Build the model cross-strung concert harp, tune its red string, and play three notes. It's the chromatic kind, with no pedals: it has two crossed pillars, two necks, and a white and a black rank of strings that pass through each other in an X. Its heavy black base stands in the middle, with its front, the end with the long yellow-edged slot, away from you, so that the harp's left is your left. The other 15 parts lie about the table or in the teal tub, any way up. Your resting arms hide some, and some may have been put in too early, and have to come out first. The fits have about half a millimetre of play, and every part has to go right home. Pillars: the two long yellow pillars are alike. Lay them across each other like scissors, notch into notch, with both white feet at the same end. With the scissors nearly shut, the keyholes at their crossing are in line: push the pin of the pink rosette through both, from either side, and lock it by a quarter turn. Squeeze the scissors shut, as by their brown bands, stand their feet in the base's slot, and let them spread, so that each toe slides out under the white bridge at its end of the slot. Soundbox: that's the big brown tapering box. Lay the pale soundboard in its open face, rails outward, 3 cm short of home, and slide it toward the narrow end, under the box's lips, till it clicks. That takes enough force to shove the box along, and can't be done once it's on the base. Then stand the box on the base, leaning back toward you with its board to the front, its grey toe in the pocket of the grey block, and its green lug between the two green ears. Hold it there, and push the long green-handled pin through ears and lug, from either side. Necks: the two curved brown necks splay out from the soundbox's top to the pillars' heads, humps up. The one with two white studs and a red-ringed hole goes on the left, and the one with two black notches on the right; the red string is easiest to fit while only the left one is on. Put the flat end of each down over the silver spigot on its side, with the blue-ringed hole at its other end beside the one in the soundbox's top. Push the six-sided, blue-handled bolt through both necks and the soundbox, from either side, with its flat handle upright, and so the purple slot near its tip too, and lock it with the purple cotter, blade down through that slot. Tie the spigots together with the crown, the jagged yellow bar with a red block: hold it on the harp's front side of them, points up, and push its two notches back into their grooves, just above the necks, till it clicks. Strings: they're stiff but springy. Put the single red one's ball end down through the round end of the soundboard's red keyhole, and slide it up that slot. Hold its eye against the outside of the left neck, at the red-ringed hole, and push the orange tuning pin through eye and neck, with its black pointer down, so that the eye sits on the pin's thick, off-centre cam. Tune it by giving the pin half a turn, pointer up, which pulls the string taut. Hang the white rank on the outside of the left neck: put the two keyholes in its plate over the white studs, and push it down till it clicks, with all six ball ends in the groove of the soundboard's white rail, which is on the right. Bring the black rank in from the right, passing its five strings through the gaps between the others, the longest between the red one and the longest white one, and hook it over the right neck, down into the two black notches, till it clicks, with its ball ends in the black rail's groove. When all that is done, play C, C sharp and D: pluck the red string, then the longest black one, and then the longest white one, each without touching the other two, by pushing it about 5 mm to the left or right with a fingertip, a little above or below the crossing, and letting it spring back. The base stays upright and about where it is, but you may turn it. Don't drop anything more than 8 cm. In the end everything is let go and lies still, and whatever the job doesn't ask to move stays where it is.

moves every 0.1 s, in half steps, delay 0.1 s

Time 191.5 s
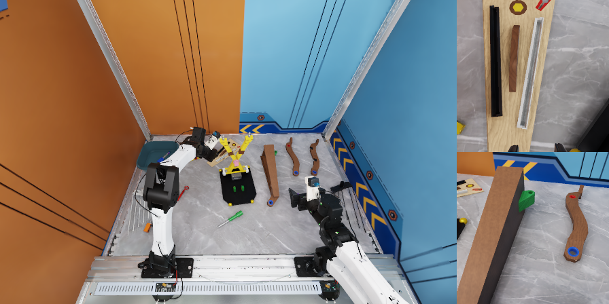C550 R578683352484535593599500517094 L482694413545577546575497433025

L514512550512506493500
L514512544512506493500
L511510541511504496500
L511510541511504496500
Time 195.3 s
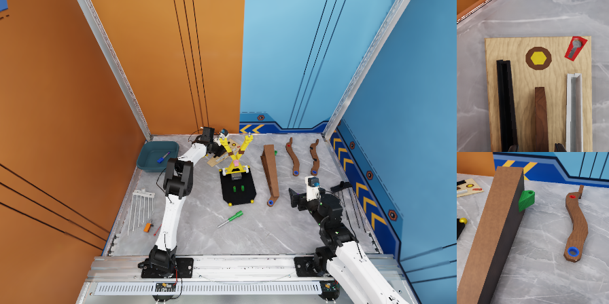C550 R578683352484535593599500517094 L493709435550570551571500430024

L504506499
L504506499
L504506499
L504506499
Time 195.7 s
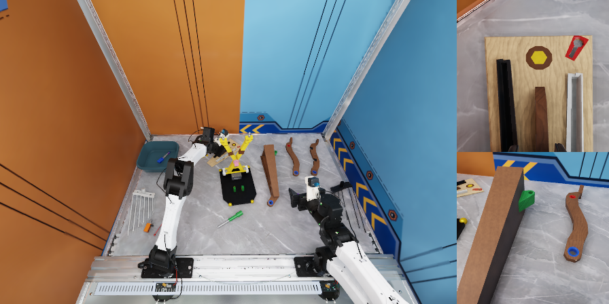C550 R578683352484535593599500517094 L493709435550570551572500430024

L502506499
L500504500
hold
hold
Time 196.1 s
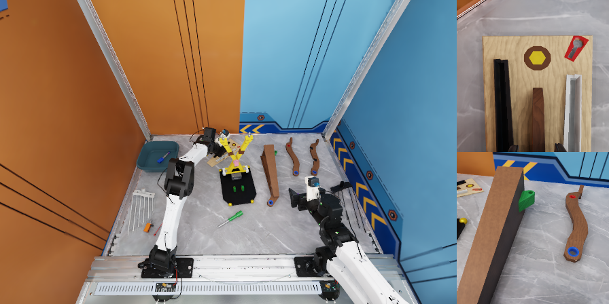C550 R578683352484535593599500517094 L493710435548571551573501431024

hold
L503504501
L504510505
L503510503
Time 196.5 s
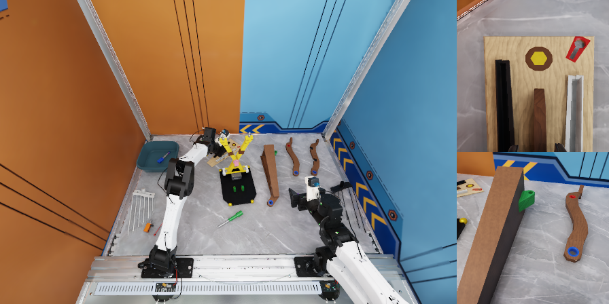C550 R578683352484535593599500517094 L493710436548571552573501431024

L505512502
L508512504
L511512507
L513514506
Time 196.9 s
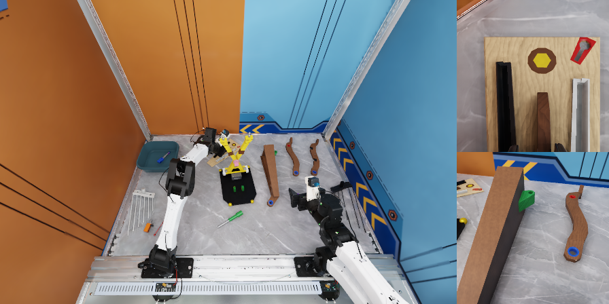C550 R578683352484535593599500517094 L494711437548570552573501431024

L508514499
L505510496
L502504493
L502504495
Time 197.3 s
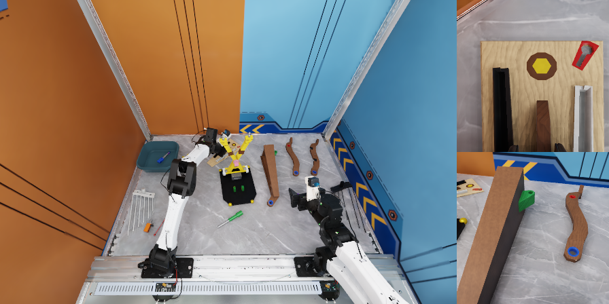C550 R578683352484535593599500517094 L495712438548570552573501431024

L501504496
L501504496
L501504496
L501504496
L501504496
L501504496
L501504496
L501504496
L501504496
L501504496498502501476
L501504496498502501476
L501502497500502500491
L499500498500502500492
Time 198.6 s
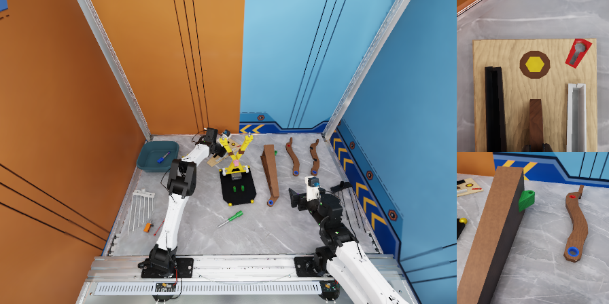C550 R578683352484535593599500517094 L495713438548571552573501431009

L499502498500502500492
L499502498500502500492
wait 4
R516488503496506499500 L501482496498502501492
R533474503491512499500 L497462492496500501492
R555440505494522500500 L497436499500498500492
R567404508496526501500 L498410505506496498492
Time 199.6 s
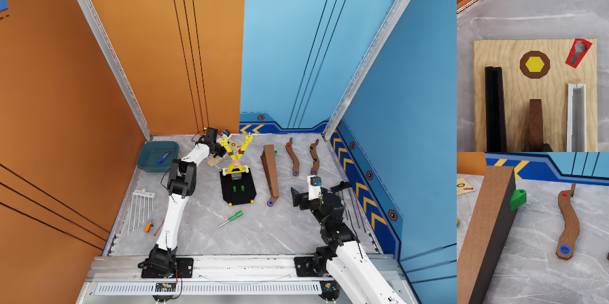C550 R582681352489536593599500512094 L495712437548572550572500431009

R566398501498526501500 L497370516518492496492
R564408494496524499500 L496330525531488493492
R535456491490514502500 L498334529533488492492
R514494491487506500500 L500346528533490490492
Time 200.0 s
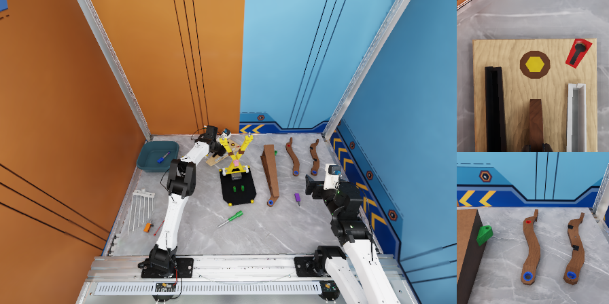C550 R594662354504530595600500496094 L494708436547573549573500432009

R505504492487502500500 L500350523533488490492
R512490493492504501500 L497352522535486490492
R519468495496506501500 L495340521536484489492
R514468497 L497346522536486489492
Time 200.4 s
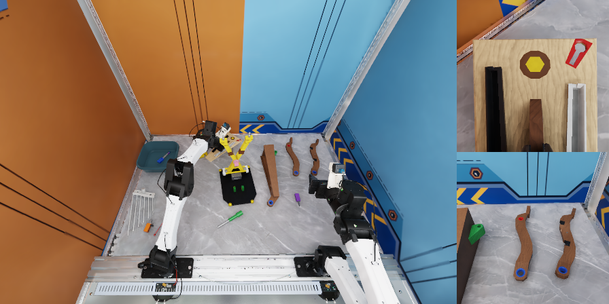C550 R596661353507533594600500492094 L494698436546570555575503433009

R503480497 L498360524535488490492
R495496498 L495354521536488489492
R495500498 L493348515538486486492
R495496498 L491328512539484486492
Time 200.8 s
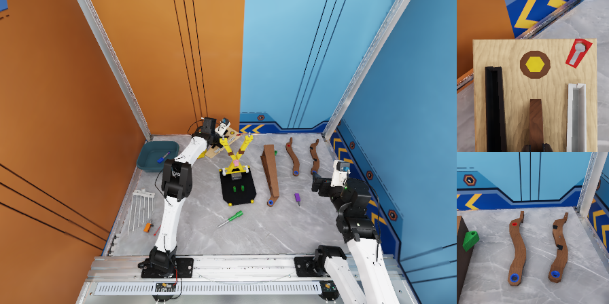C550 R598658352510532594599500490094 L494689437546565560577506436009

R496496499 L495336515539486486492
R497494499 L498352518538488488492
L497382516532490488492
L493376511532488488492
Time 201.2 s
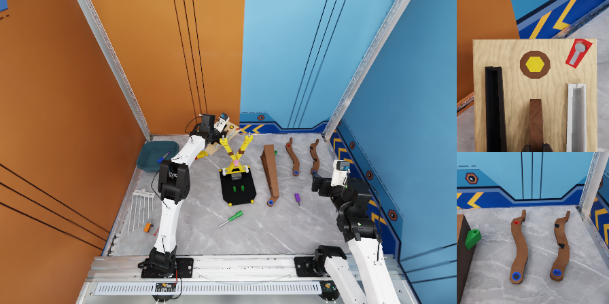C550 R597657352509533594600501491094 L493679437545560566578509439009

L489356504534486488492
L489350506536488487492
L493352509536490487492
L492340507539488486492
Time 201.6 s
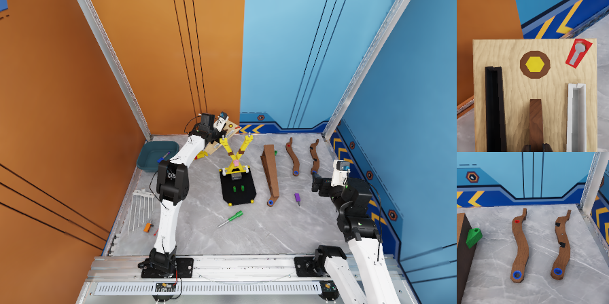C550 R597657352508534594600501491094 L492674436544558569580510441009

L492364507533488486492
L489350498537486484492
L484330491540484481492
L486340492539486484492
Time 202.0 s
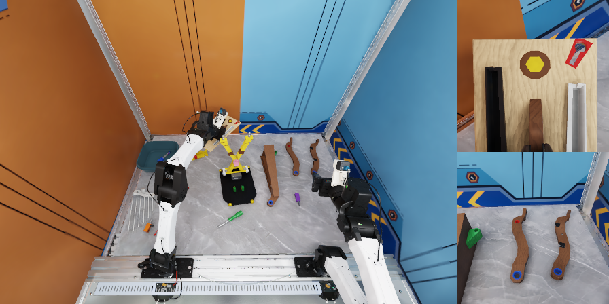C550 R597657352508534594600501491094 L492668435543554572582511443009

L489352500537488484492
L489348498539488484492
L489370498532488484492
L483354487536486481492
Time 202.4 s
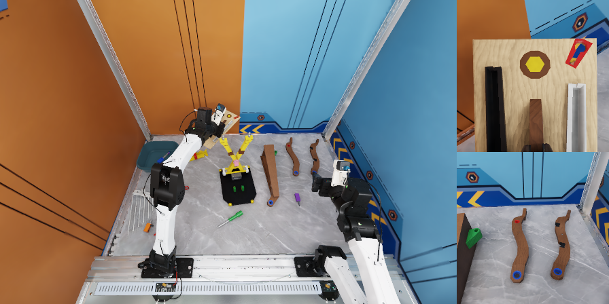C550 R597657352508534594600501491094 L491659434542548577584512446009

L479332478541484479492
L481340482539484479492
L486350490538488482492
L483346487539486479492
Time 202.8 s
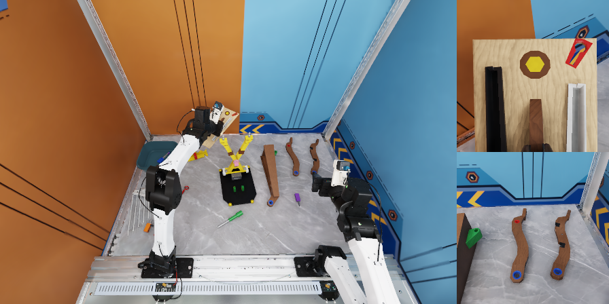C550 R597657352508534594600501491094 L489652431541543581586512450009

L485370488534488483492
L478356474536484481492
L482358479536486481492
L476342468539484477492
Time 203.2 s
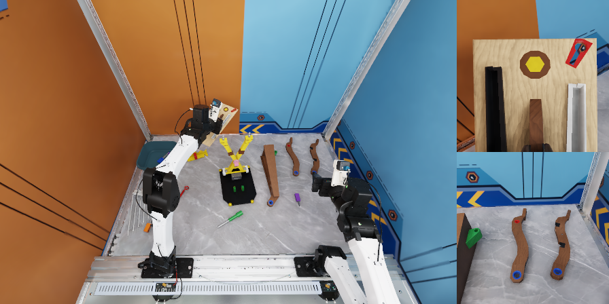C550 R597657352508534594600501491094 L488647429539539583588512453009

L479354478537488480492
L474348469539486477492
L477362477537488480492
L472356463539486477492
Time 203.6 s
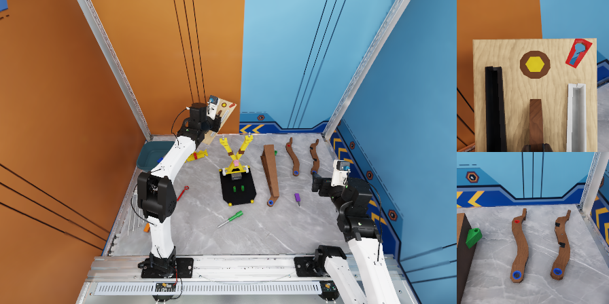C550 R597657352508534594600501491094 L486639426538533586590510457009

L466342455542484474492
L471354462538484476492
L469338456542484474492
L475358467539488477492
